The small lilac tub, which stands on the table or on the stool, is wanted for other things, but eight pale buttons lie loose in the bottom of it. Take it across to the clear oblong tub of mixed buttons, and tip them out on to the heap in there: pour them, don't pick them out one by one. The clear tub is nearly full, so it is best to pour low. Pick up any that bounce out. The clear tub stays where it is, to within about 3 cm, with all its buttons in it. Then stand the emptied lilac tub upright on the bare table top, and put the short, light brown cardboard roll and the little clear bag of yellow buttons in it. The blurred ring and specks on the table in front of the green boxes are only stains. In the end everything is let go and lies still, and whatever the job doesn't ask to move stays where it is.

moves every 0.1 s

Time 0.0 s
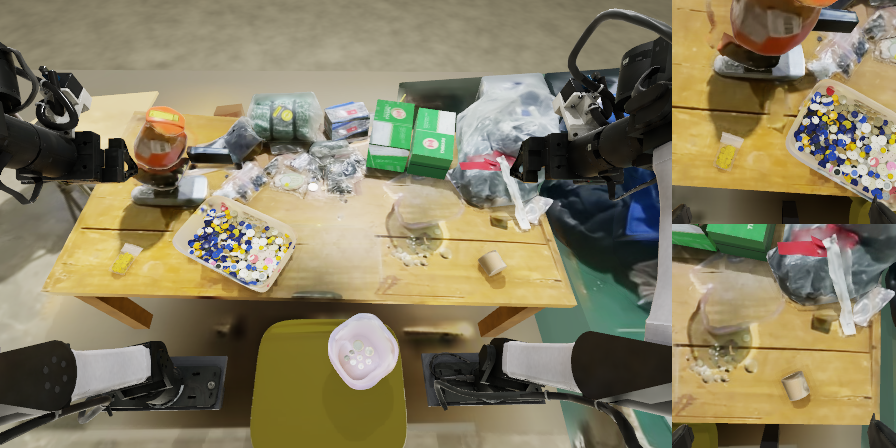C558 R588605344499588548600501500092 L410604340500586551600498504092

L510505495501502500500
L519509489502505501500
L536515480504508501495
L546516474506510502495
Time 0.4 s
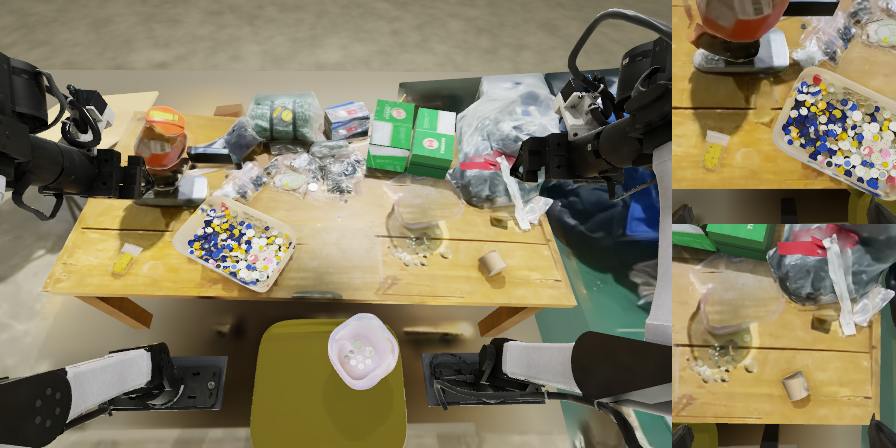C558 R588605344499588548600501500092 L418609336504586551600499495089

L553520468506511502493
L553523468506510502495
L551526469506508502495
L548525471506506502500
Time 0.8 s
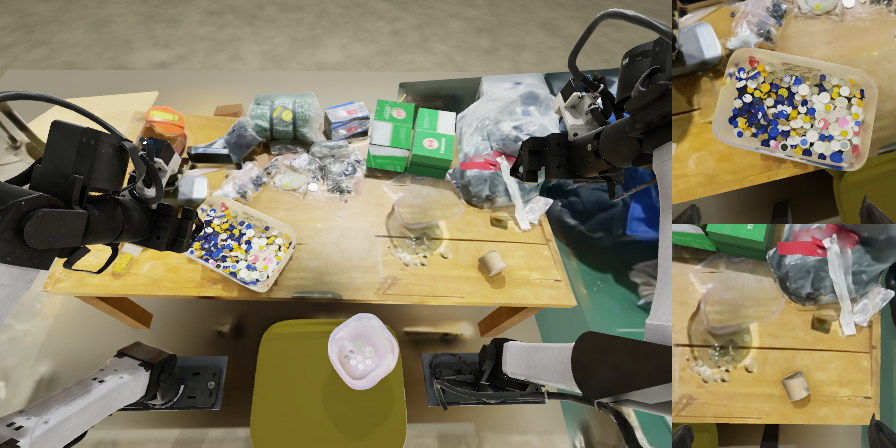C558 R588605344499588548600501500092 L440618324514583553596502472081

L544524473506504502495
L542523475506502501500
L543523476507501501494
L547524476508501500495
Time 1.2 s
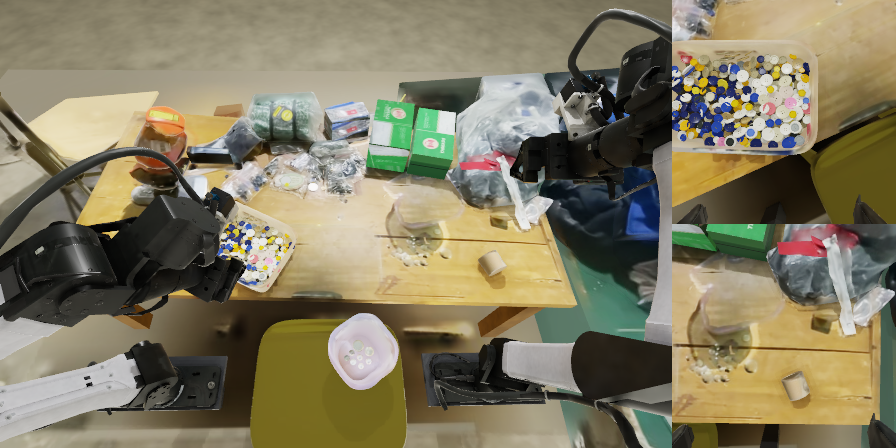C558 R588605344499588548600501500092 L458628312521582553589506456074

L550523476509502499494
L552526476509503499500
L552526475509504499494
L553526474509505500500
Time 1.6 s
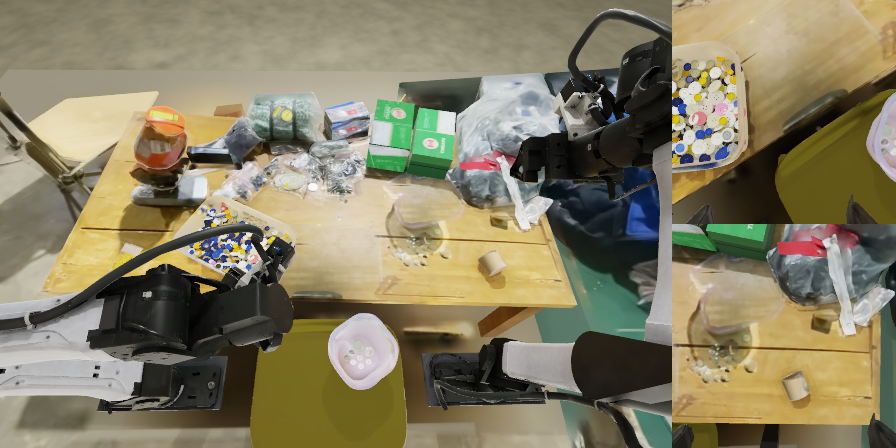C558 R588605344499588548600501500092 L478638301526579555582511445067

L554525474508506500494
L555526473508508500500
L555526472508510500494
L556525471508511500500
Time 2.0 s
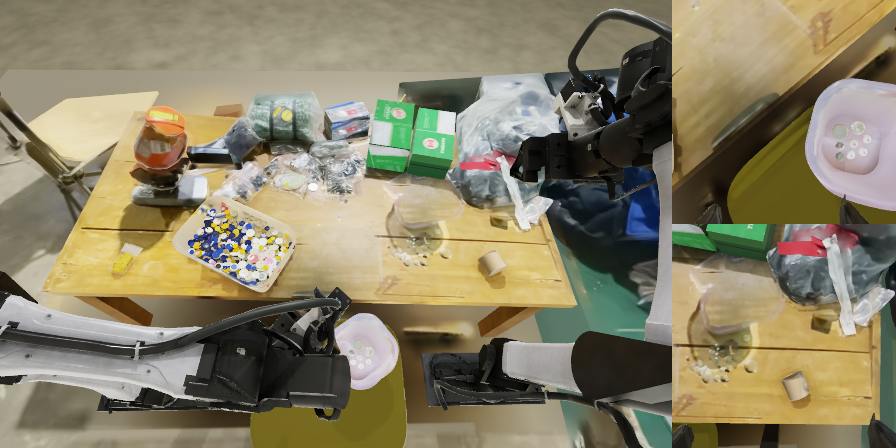C558 R588605344499588548600501500092 L497650290532576556574517435059

L558523471508512500495
L563519469507513500500
L562514470507514499495
L560513471507514499500
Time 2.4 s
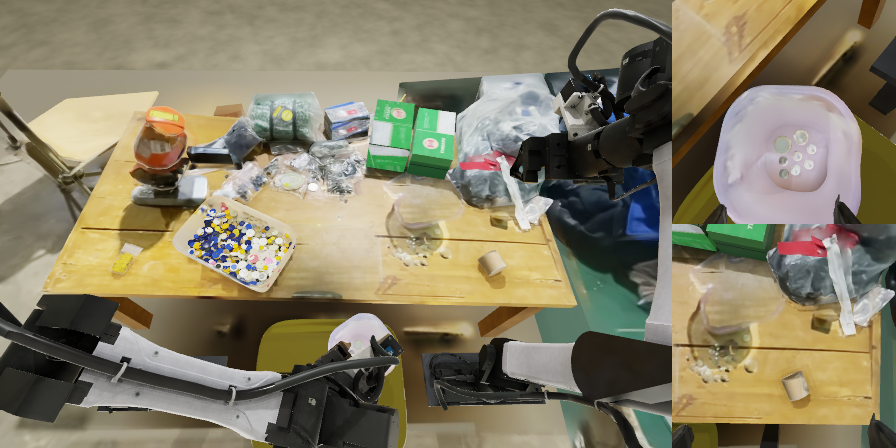C558 R588605344499588548600501500092 L516661279538575554564521426053

L548509477507512500500
L539505482506510500500
L526498490505506499500
L518492494504503497500
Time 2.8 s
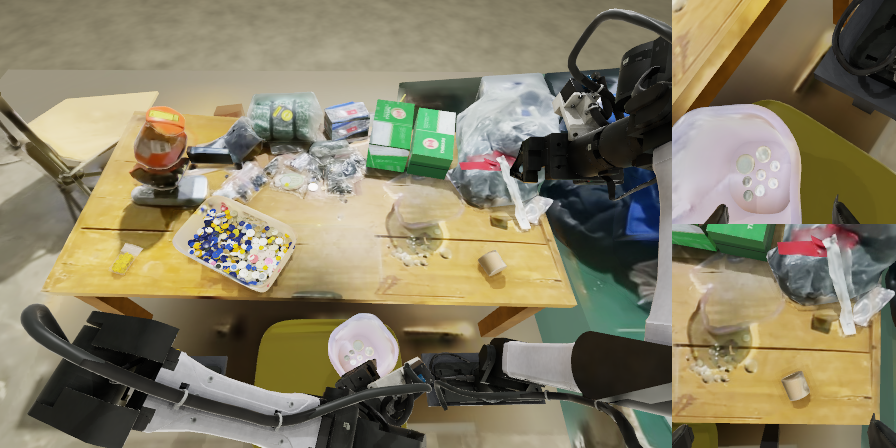C558 R588605344499588548600501500092 L525665274541574553556525421052

L512490497503502497500
L511490497502501496500
L511491497502501496500
L511491497502501496500
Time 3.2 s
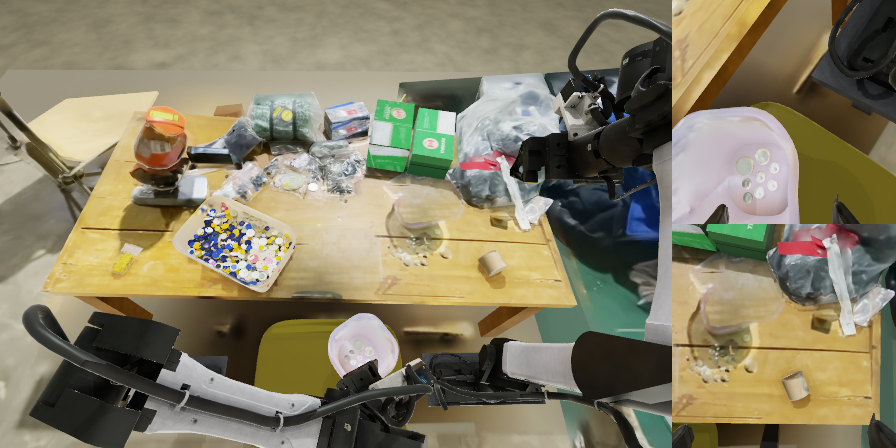C558 R588605344499588548600501500092 L525665274542573554556526421052

L510491498502501497500
L510491498502501497500
L510491498502501497500
L510491498502500497500
L510491497502500497500
L510491498502500497500
L508493498502500497500
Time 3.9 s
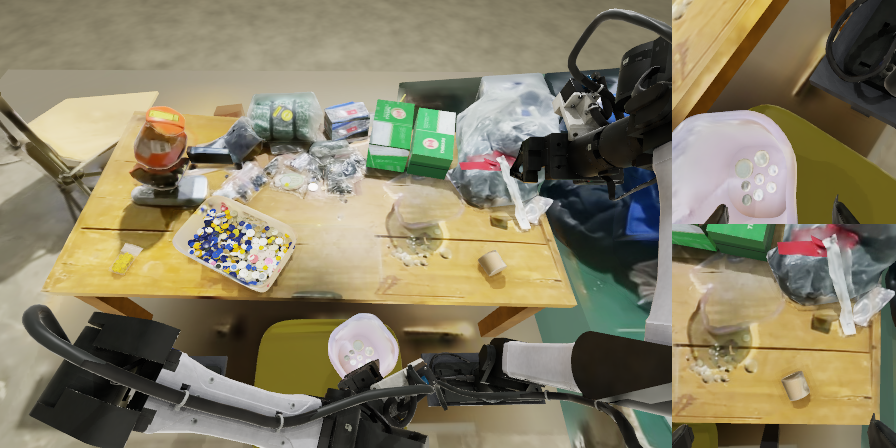C558 R588605344499588548600501500092 L526664274543573554556525421052

L508493498502501497500
L508493498
L507493498
L507494498
L507493498
L507493498
L507493498
L507494498
L507494498
L506494498
L506494498
L506495498
L508507503
L510519508
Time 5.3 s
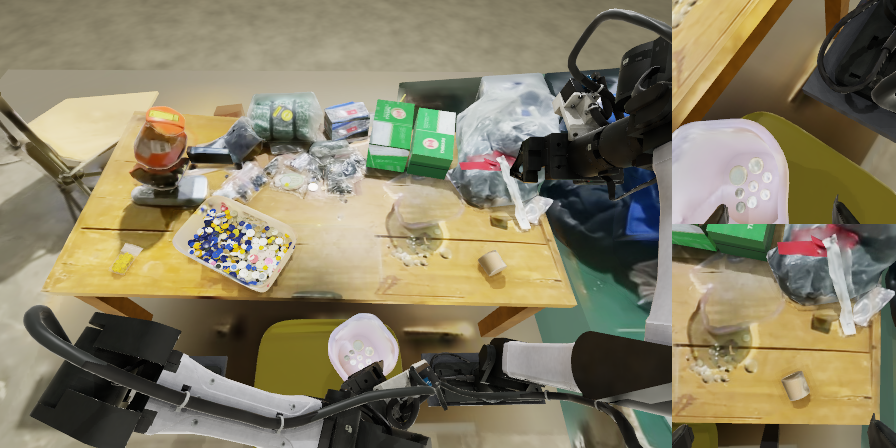C558 R588605344499588548600501500092 L529664273546571553556523421052

L506537515
L500552521502500505500
L497550522502500506500
L496542518501501506500
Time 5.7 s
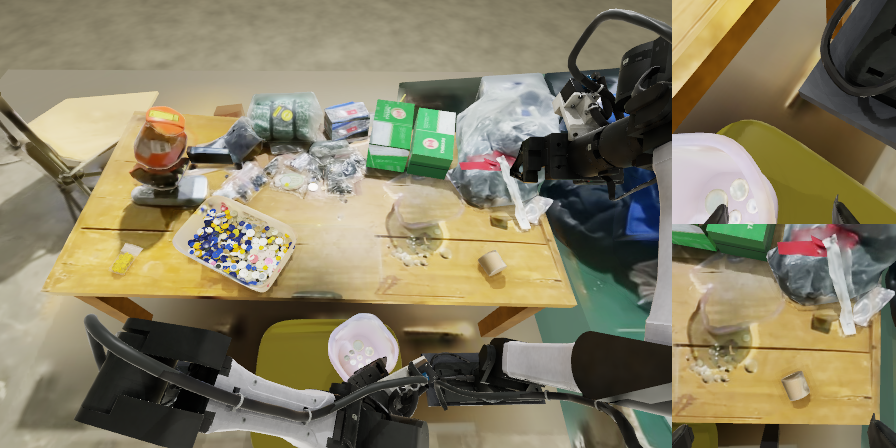C558 R588605344499588548600501500092 L532677278547570554557523421052

L496526510500501505460
L496515506500501504460
L496508504500501502470
L496507504499500502487
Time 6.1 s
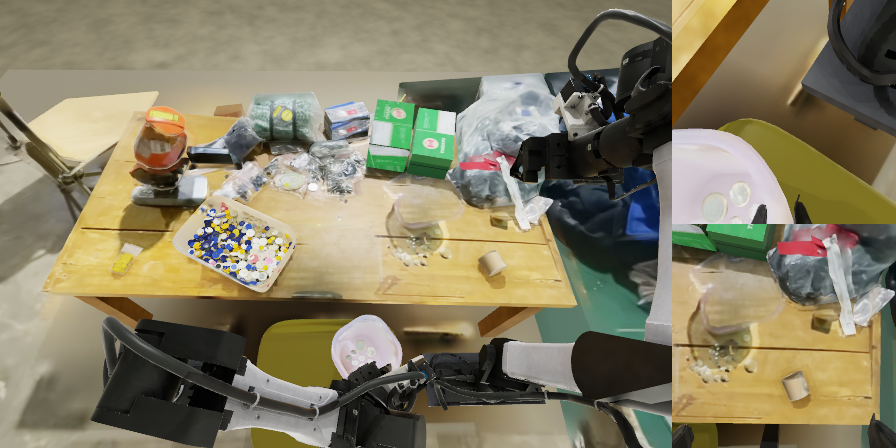C558 R588605344499588548600501500092 L532680279546570554555525421012

L496507503499500502488
L496507503499500502489
L496507503499500502489
L496507503
L496507503
L496507503
L496507503
L496507503
L496507503
L496507503
L496507503
R502513497498497499500 L496494503
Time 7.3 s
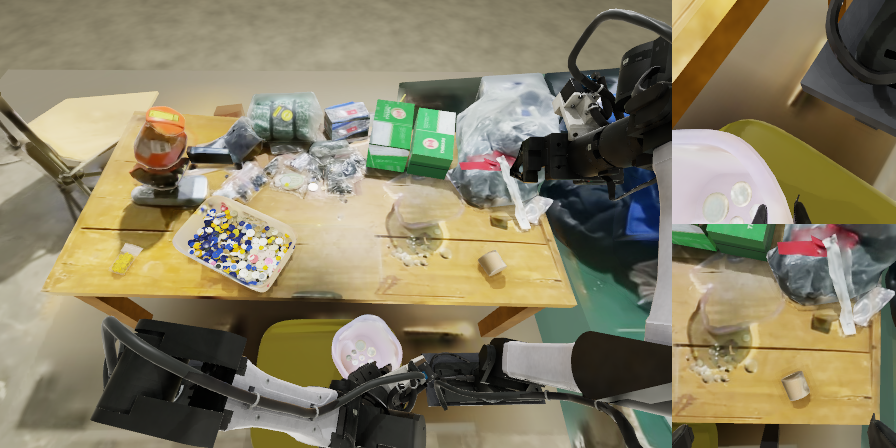C558 R588606344499588548600501500092 L532680279546570555555526420012

R503526495496494499500 L496481503
R505546490492488498495 L497457503
R507556487492484498495 L503436499498500498490
R507565484490480497493 L510415502496498490490
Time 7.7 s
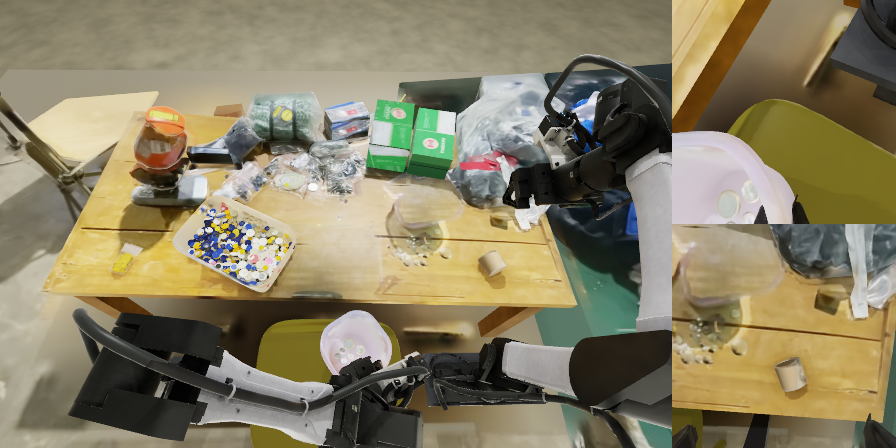C558 R590623341497593536600500509087 L526673280538575555551532420010

R506569483490477497495 L512402506495496485491
R505568484490476497494 L497411521491490480491
R505565484491476498500 L483424533487485476491
R504552488493480498500 L469444543484482474491
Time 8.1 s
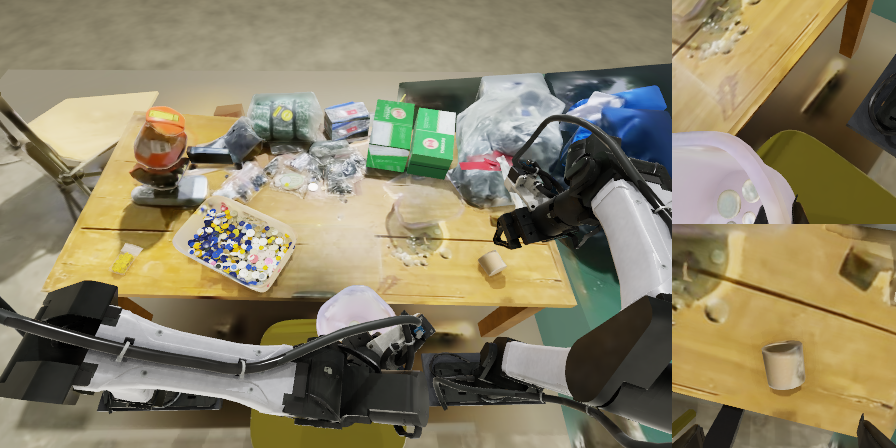C558 R592647335493597523596500529080 L524648288546572552564514424010

R503543490493483499500 L457464545482481476491
R502523495497489499500 L456477544481481477491
R502511498499493500500 L457479542480481476491
R502503501501496500500 L459478541480482475491
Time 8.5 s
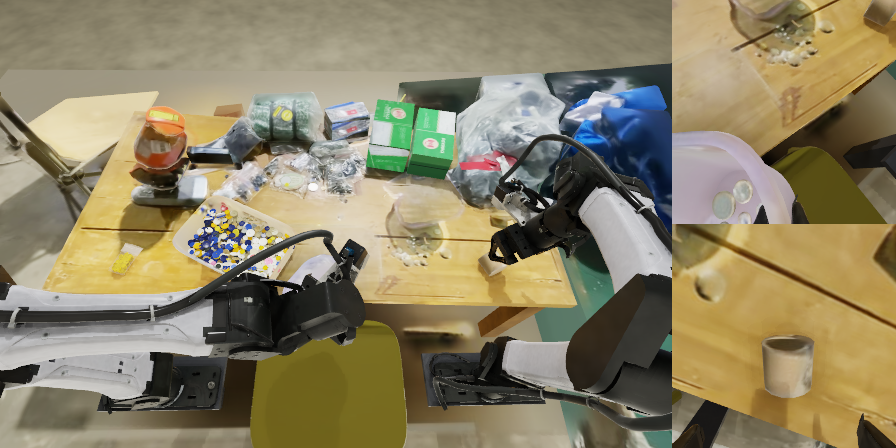C558 R593655333492598517592501539080 L508641306550570551580485442010

R502502501 L459477540480483474491
R501502501 L461477538480484474491
R501502501 L462478537479485474491
R501502501 L464479535479486474491
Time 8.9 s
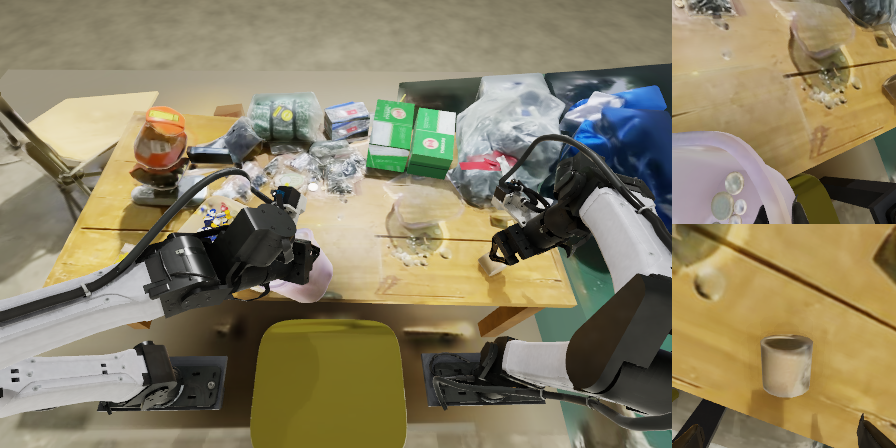C558 R593655333492598517592501540080 L491635324554567552584456469010

R501502501 L465480534480487473491
L468483530480488473491
L471485528481488473491
L474487525482488472491
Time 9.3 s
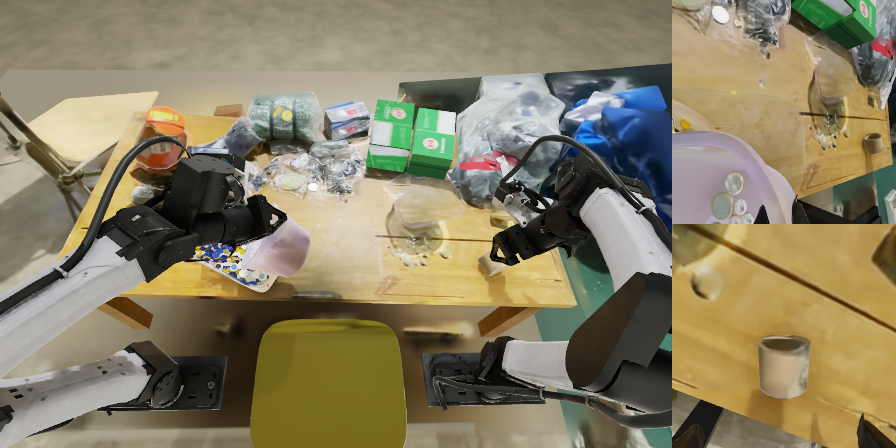C558 R593655333492598518591501540080 L476632339557563552575434498010

L476489524482488472491
L478496521482488473491
L479500519482488473491
L481504516482489474491
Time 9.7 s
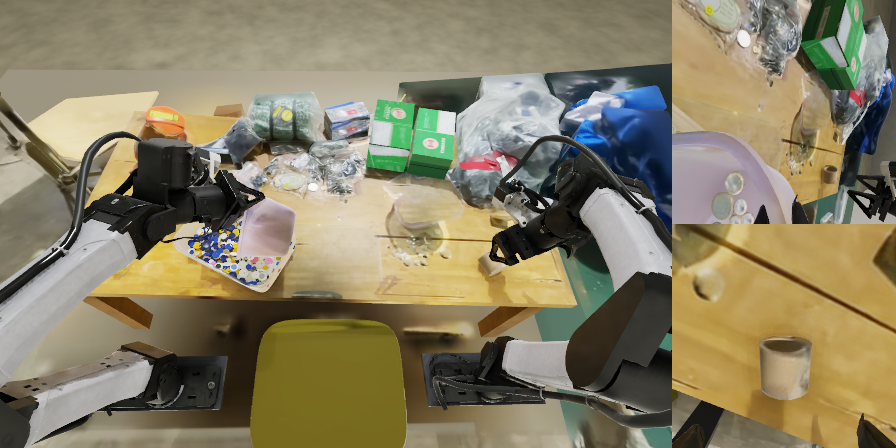C558 R593655333491598518591501541080 L466632348561557554557420519010

L482507515482489474491
L484507511484491475491
L486505508486492476491
L489502502490496478491
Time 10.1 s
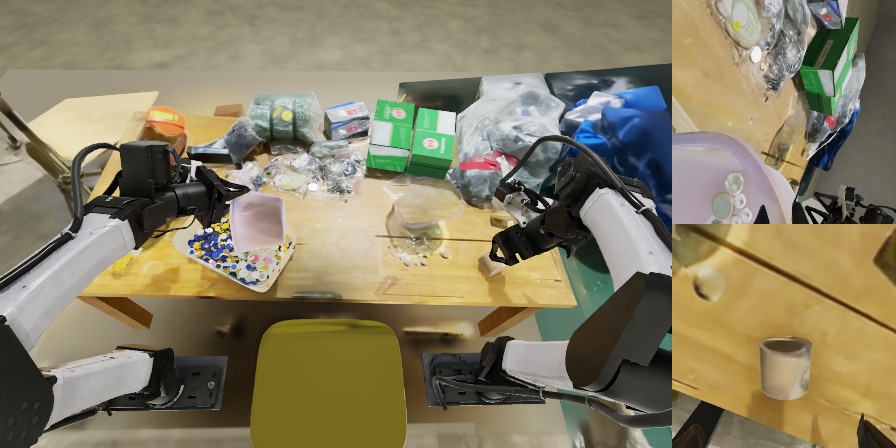C558 R593655333491598518591501541080 L457636356566550556532414540010

L492500498493499479491
L494499495495501481491
L496498494496503482491
L496496493497504482491
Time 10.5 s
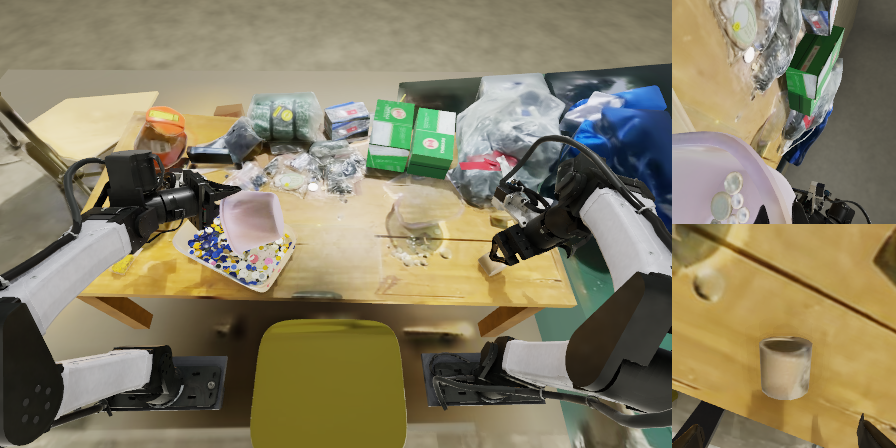C558 R593655333491598518591501541080 L453637357571541557516411543010

L496496493498504483491
L495496493498504483491
L495496493498504482491
L494497492497504482491
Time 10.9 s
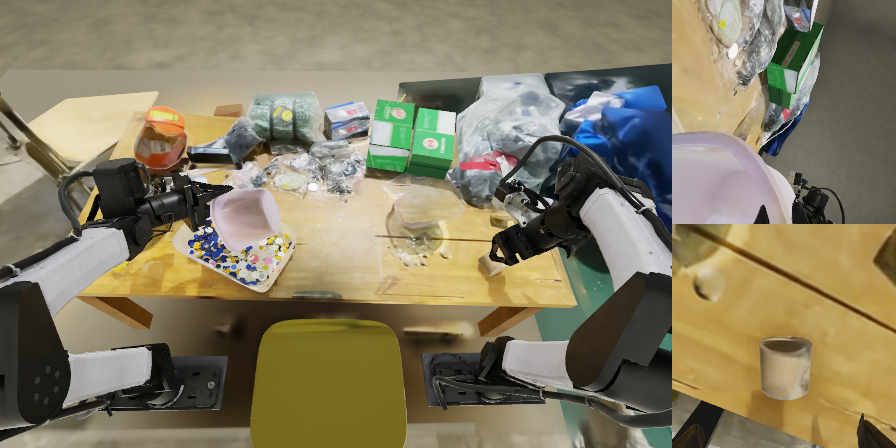C558 R593655333491598518591501541080 L449637357576528558503409541010

L494498491496505481491
L495499491496505482491
L495500491495505482491
L497500490494505484491
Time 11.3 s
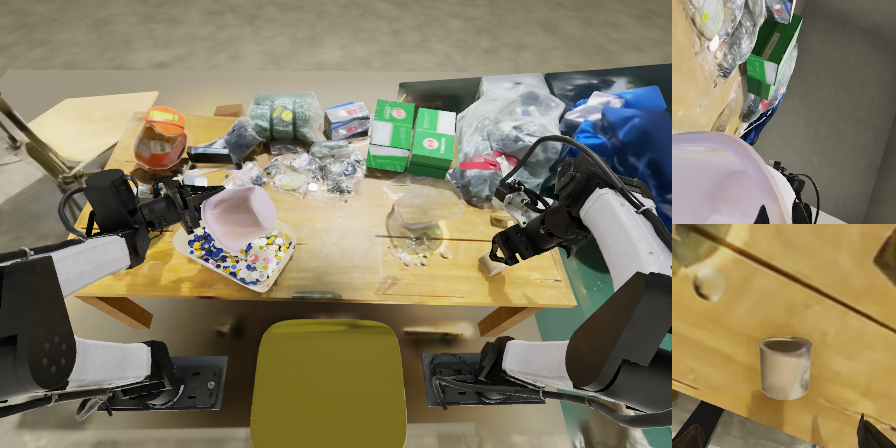C558 R593655333491598518591501541080 L445638357580515558490408538010

L498501491493505486491
L501500492493504490491
L502499493494504493491
L502497495496503495491
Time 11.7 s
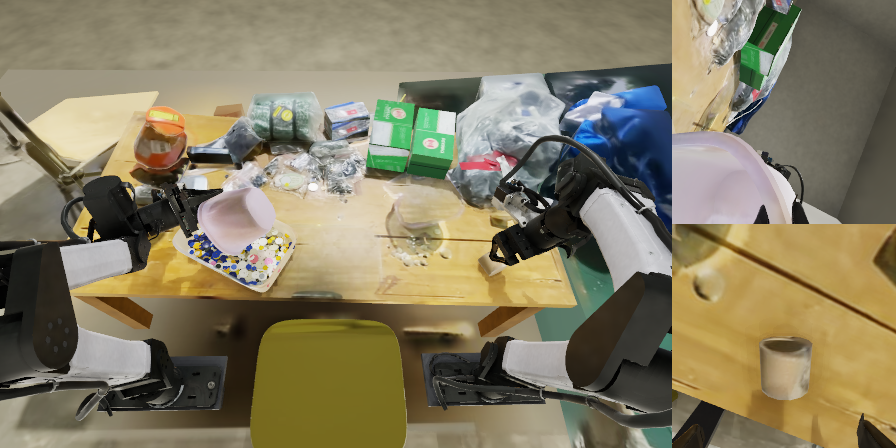C558 R593655333491598518591501541080 L444638356582511557483411543010

L501497496498503497491
L501498496498502498491
L501498496499502498491
L501498497
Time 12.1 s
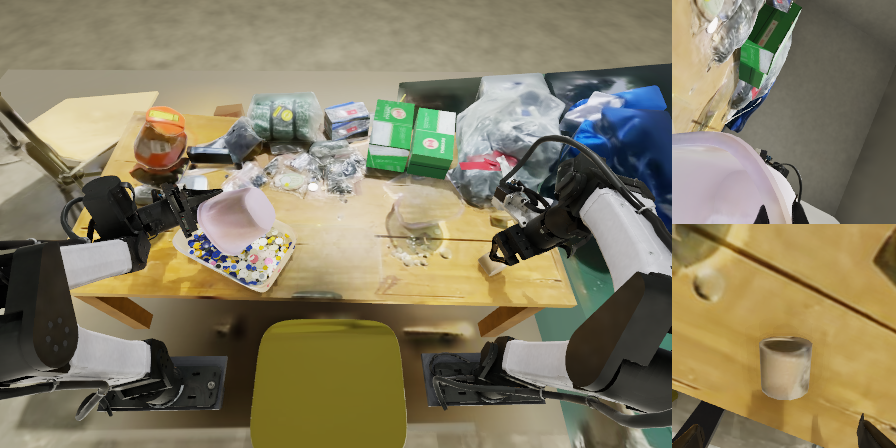C558 R593655333491598518591501541080 L444638356582511556482412543010

L501497497
L501498497
L501498497
L501498497
L501498497
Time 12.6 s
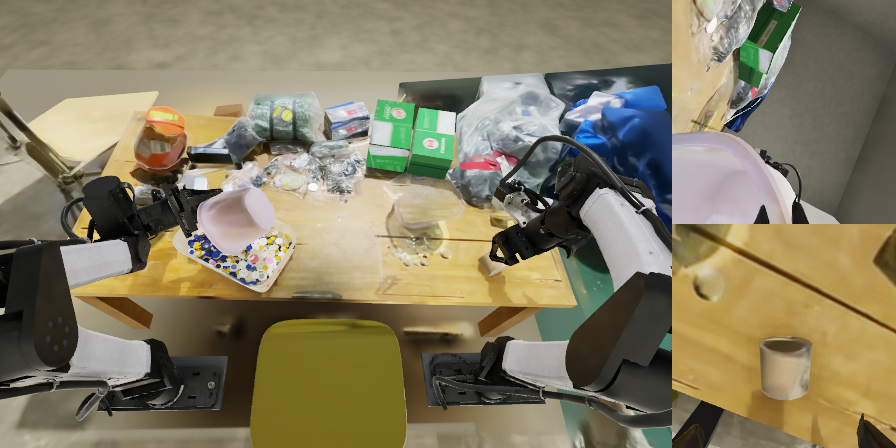C558 R593655333491598518591501541080 L444638356582511556482412543010

L501498497
L501498497
L501499498
hold
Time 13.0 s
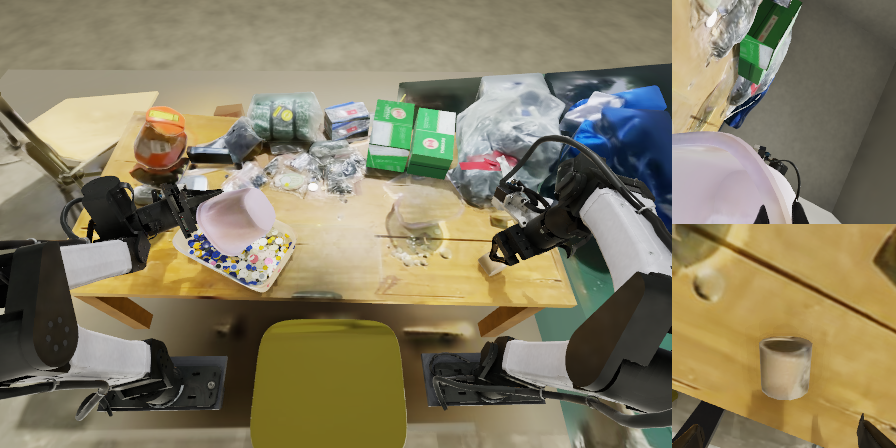C558 R593655333491598518591501541080 L445638355583510555481412544010

hold
hold
L502498500500500502491
L504496500500500505491
L509490501502500510491
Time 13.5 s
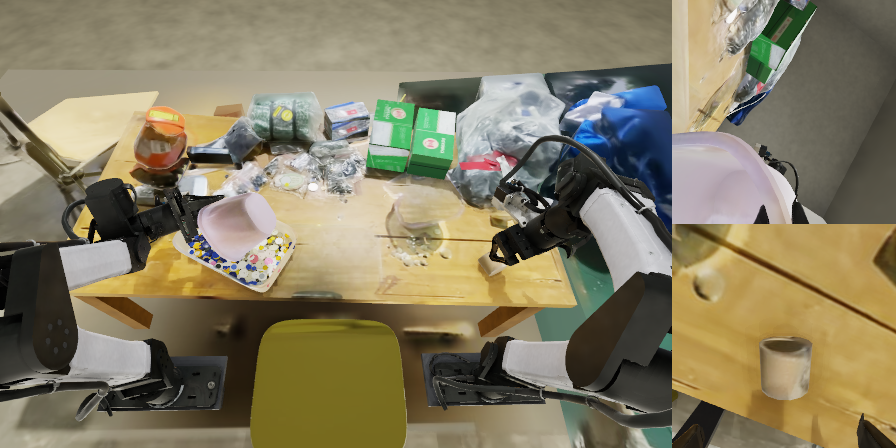C558 R593655333491598518591501541080 L445641353583515553480418553010

L512478506509500516491
L518469510514501524491
L521467511516501529491
L525468511519502534491
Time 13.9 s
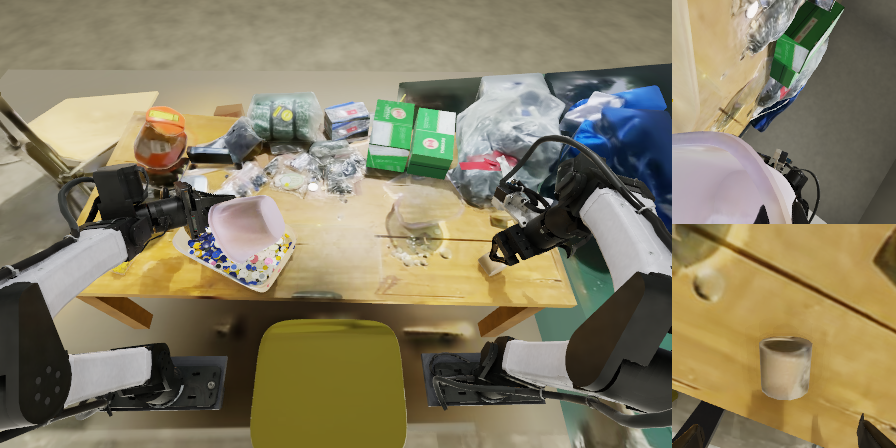C558 R593655333491598518591501541080 L452637352581531549497417556010

L527470512520503536491
L530475510521505537491
L531479508523506536491
L532483505524508535491
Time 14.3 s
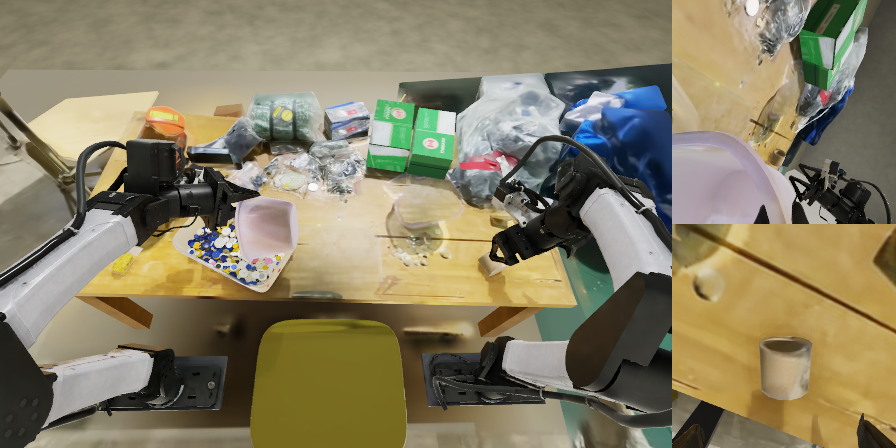C558 R593655333491598518591501541080 L464634351574549545527416547010

L532484503524508534491
L533485503525509533491
L534487503524510533491
L534490504523510533491
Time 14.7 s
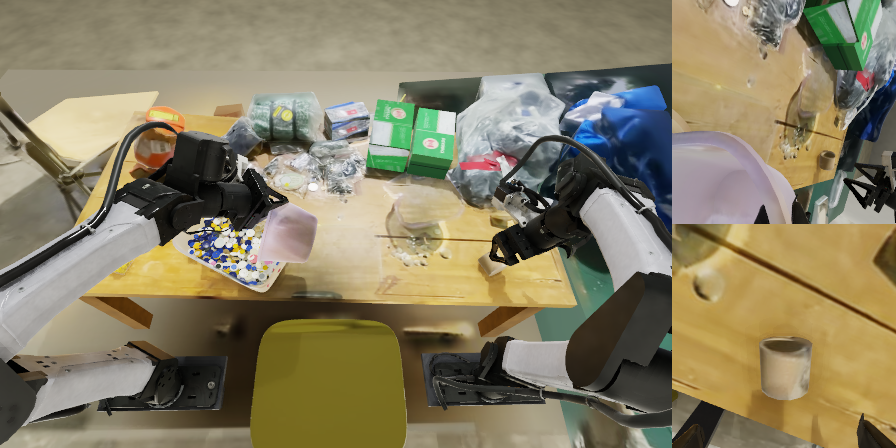C558 R593655333491598518591501541080 L480633347563564544561424523010

L534491504523510533491
L534489504524510532491
L535488504524510532491
L535487504524510531491
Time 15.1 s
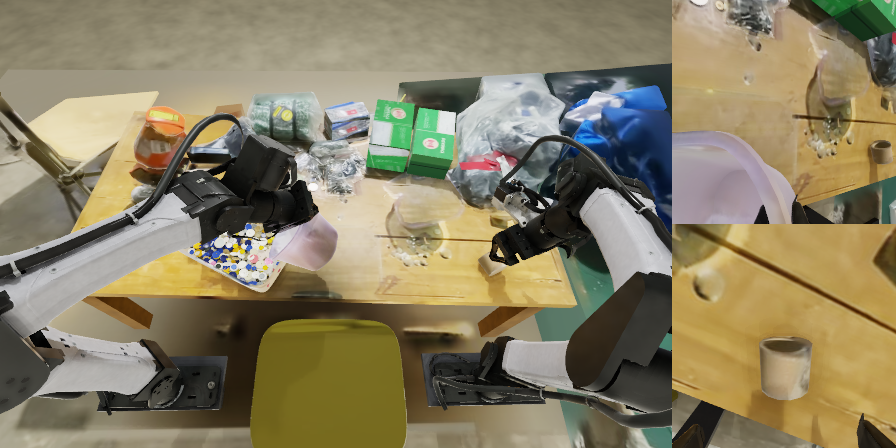C558 R593655333491598518591501541080 L494635343549574546584445500010

L535486505523511531491
L535485504523511531491
L537483504524512530491
L538483503524512529491
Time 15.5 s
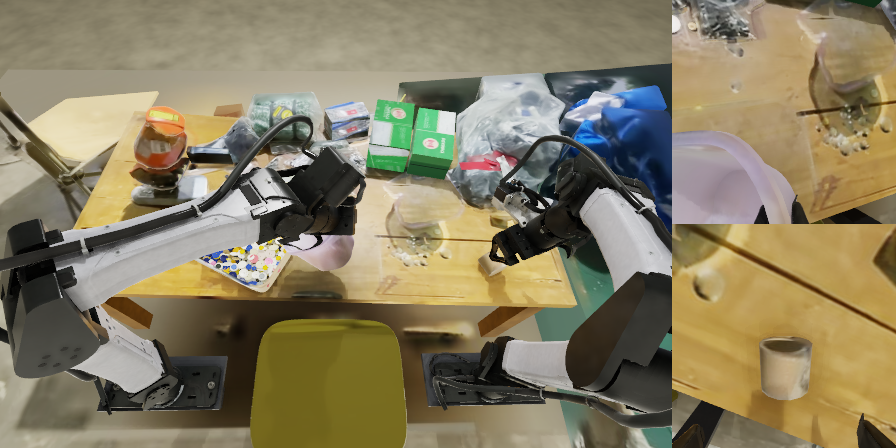C558 R593655333491598518591501541080 L508636340533580551594475479010

L538483503524512529491
L538487502523512529491
L537490501523513529491
L530505502520511524491
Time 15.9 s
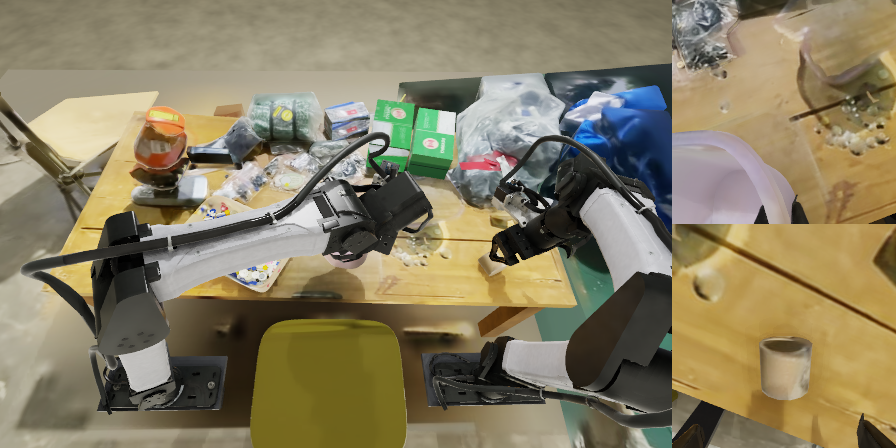C558 R593655333491598518591501541080 L521639338519578559592507462010

L524519503518509520491
L513528505514505513491
L506532505511503508491
L497536502508501507491
